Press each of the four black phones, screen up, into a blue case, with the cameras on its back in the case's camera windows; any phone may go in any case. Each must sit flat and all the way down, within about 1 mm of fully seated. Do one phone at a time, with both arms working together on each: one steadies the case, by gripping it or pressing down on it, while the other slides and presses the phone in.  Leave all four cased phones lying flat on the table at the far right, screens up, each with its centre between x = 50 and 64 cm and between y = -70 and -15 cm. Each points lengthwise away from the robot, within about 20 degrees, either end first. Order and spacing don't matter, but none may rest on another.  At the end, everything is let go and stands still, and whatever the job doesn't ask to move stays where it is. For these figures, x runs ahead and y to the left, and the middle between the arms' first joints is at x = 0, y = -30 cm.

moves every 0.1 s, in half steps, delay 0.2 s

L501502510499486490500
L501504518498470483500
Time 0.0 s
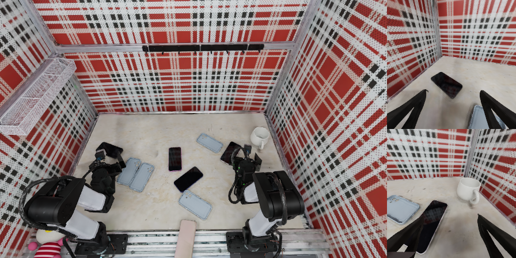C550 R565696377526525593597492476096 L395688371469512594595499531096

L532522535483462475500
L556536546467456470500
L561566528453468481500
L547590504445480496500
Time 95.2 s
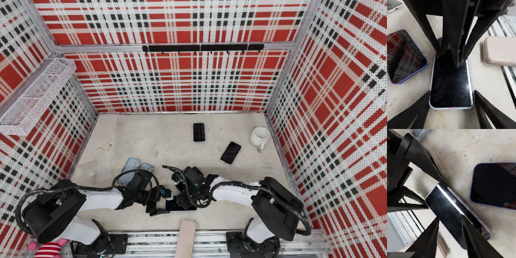C550 R486705322455589507564527572050 L472716321575567499500498400074

R657466511514496441521 L521324618527470470490
R631492516508498455508 L508322666530448465490
R595494524507502469500 L497332695532432460490
R552488518506500483500 L485362709527418462490
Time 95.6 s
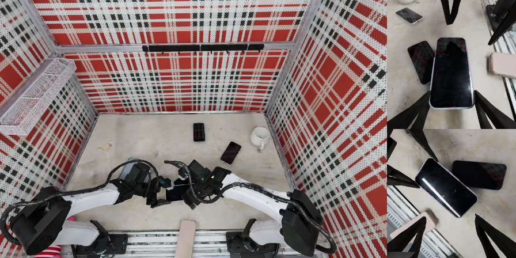C550 R504696324475596514567507574086 L473700334577563513515502401074

R528486513508502490500 L483372719526408460490
R517484506506500495500 L481380723526396463490
R514484506507502496500 L474378727530388465490
R514484506507502496500 L463380726531384469490
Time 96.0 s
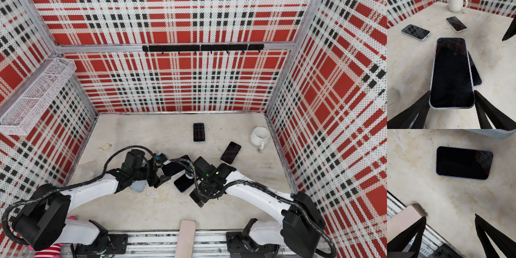C550 R509697326479597514568504574086 L467697358565562543557497418074

R514484506507502496500 L453384724530382473490
R514484506507502496500 L450378724533390470490
R511486506504502496500 L450374721535398470490
R508490506 L455388703534416475490
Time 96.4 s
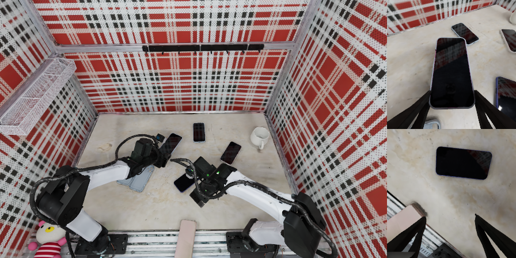C550 R510696326480597515568502573086 L461695390529563572594496465074

R503492506 L455406688529430479490
R500496506 L466426650528456483490
L479442622527476489490
L498462575529492490490
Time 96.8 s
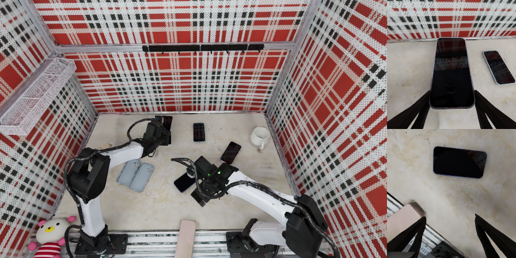C550 R510695326481597517568501573086 L456695414508561579600494495074

L516474547529500490490
L519468539533502489490
L516462542535500487490
L514460542532500490490
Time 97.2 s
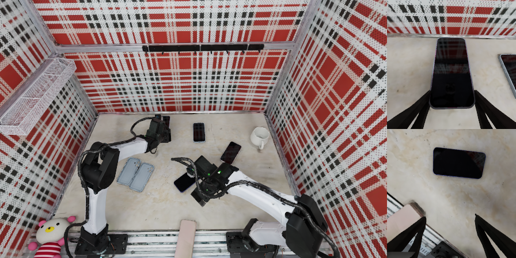C550 R510695326481597517568501573086 L455704416505564576600495497074

L511458539529500490490
L512444537529500490490
L511436539529500490490
L514428542532500490490
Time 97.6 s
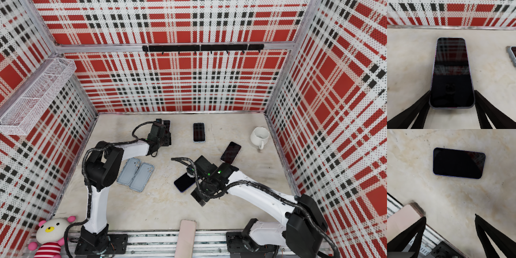C550 R510695326481597517568501573086 L454710415504567575600496498074

L515426543532500490490
L515420546533500489490
L516416547537500488490
L506464533524498494490
L494512517514494501490
L490524509508494503490
L490516509507494505490
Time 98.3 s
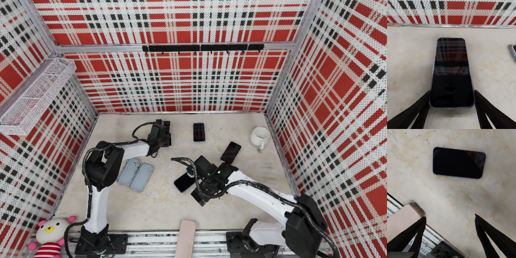C550 R510695326481597517568501573086 L454713414504568574600497498074

L492492515508496503523
L492488515508496503523
L494488514507498502516
L494488514508498500500
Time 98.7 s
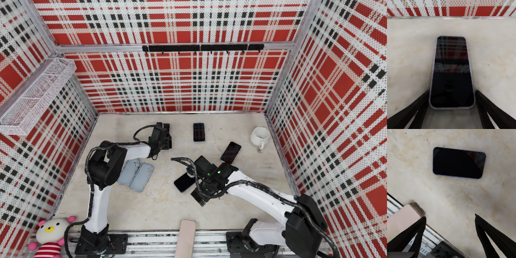C550 R510695326481597517568501573086 L454716413501568573600499499095

L495488515508498500500
L495488515508498500500
L495488515508498500500
L495488515508498500500
L497488514508498500500
L501488513507500499500
L502488511507500499500
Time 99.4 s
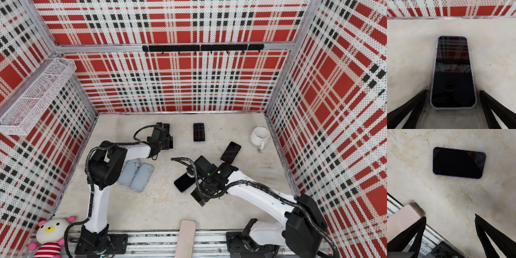C550 R510695326481597517568501573086 L453716413500568574600500500095

L504488510506500497500
L504488507
L504490507
L503490506
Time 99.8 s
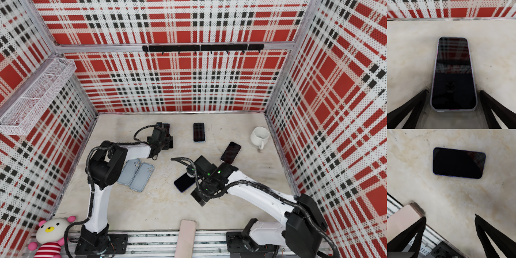C550 R510695327481597517568501573086 L453716414500567575600500500095

L501490504
L501492504
L501494501
L501494501
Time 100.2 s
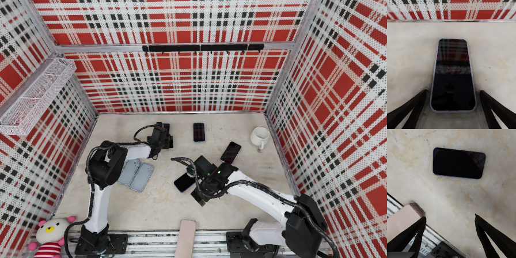C550 R510695327481597517568501573086 L453715414500566575600499500095

L501494501
L501494501
L501494501
L501494501
L501494501
L501494501
L501494501
L501496501
R483500508503480500500 L503474506
R465500515503458500500 L504450510504502499500
R452506525502432496500 L505428512
R446512527500412492500 L505410509
R448518526498398486505 L490412477504512499500
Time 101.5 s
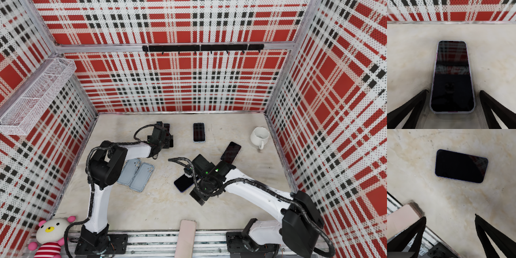C550 R507695329481597514557499582086 L454713415500566575600500500095

R452520522497390481505 L477424445504522499500
R460522518497388479506 L448454401503534500500
R468524513497388476500 L429478381504540502500
R470528509498388474500 L420498365501548501500
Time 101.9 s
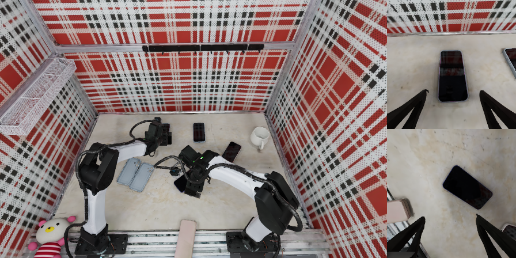C550 R496698338484599506505495600093 L448703406508565576600500490095

R470530509500390473500 L424500363503554500500
R467532506501398472500 L431498362504558499500
R467534506503408473500 L437500360506560497500
R479534500500432476500 L437498360507560499500
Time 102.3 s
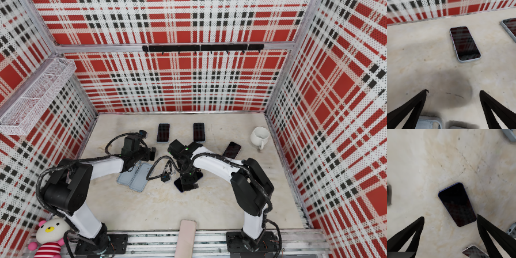C550 R488702344490599503462493592094 L432705385519568571597500474095

R487532495497452479500 L437498360510560499500
R505524485495472483500 L437504365507550499500
R515518478492486485500 L441516367501542499500
R520512474492494488500 L455524392493524495500
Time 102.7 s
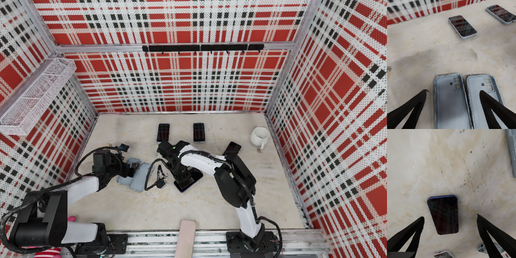C550 R482706347495600504438494578094 L414703366531564570590503457095

R520510474492496488500 L466528412486512494500
R520510474492496488500 L497524440486510491500
R520510474492496488500 L516522455488510490500
R520510474492496488500 L527518467491510490500
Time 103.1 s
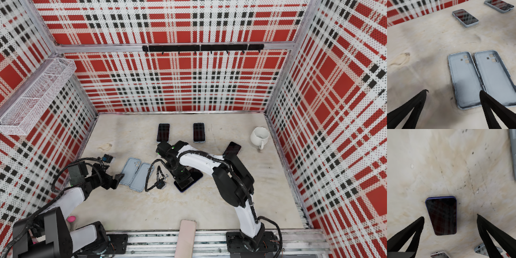C550 R482706347495600504437494577094 L403704356531565569589506455095

R519510477492496488500 L525514474492508488500
R516510482495498491500 L522514477492506488500
R512510489496500493500 L522514477492506488500
R507508493 L518514481493504490500
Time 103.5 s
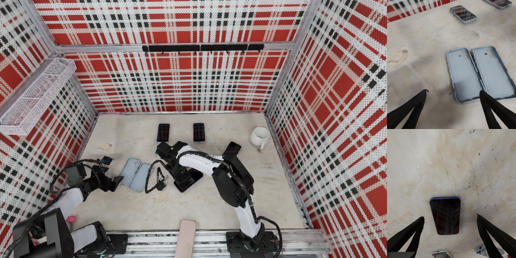C550 R483706345498600502435497576094 L404704354533566568588504453095

R504506496 L512510486496502493500
R503504497 L505504493
hold
hold
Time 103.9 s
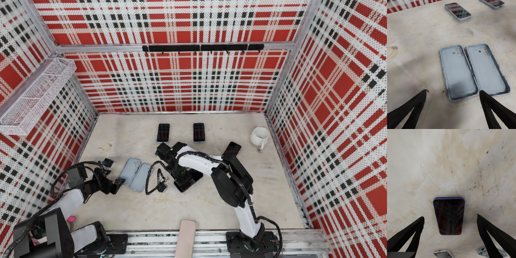C550 R484707344500600501435500576094 L406706351538566565587499451095

hold
hold
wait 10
L510500508501496501460
L519500512501492501460
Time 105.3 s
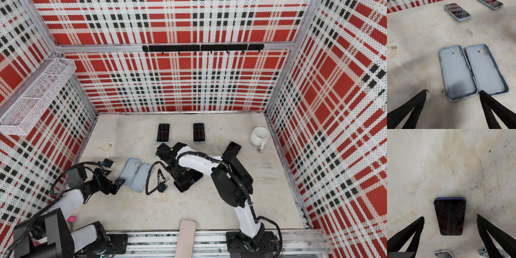C550 R484708344501600500436500576094 L406706351538566565587499451086

L533508521501478501463
L538516530501466501483
L523526531501458501491
L498528534504452502500
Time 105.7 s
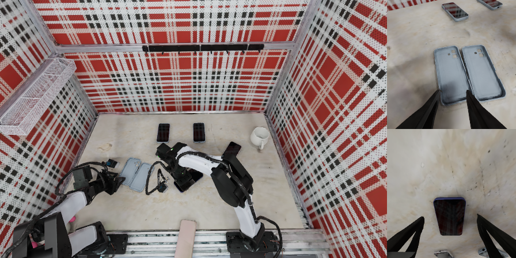C550 R484708344501600501436500576094 L414709351537567565588498452041

L479522533507456502500
L474516531508464503500
L476504524508474506500
L482500519507484505500
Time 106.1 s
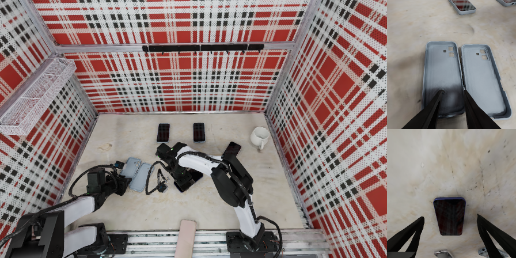C550 R484708344501600501436500576094 L415715353526567569595497468040

L487494515506488503500
L490496512506492503500
L482496513504494504500
L474498516503494503500
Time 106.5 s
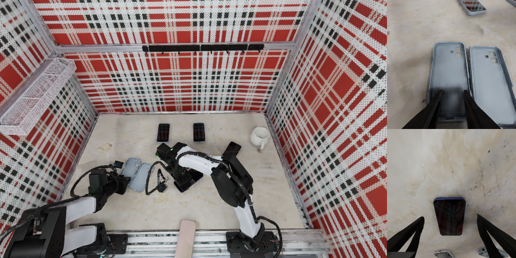C550 R484708344501600501436500576094 L414715354523567571596498472040

L467496517
L461494519
L462494521
L464496520
